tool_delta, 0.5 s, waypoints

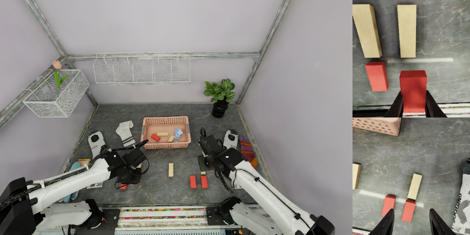R 139 657 260, -9 93 36, 97 0 23, 50. L -212 726 198, 3 100 5, 100 -3 -1, 29. Camera 790, 0 77 64, 100 0 0

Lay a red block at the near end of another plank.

R500500500500500500500 L488490513503500498471
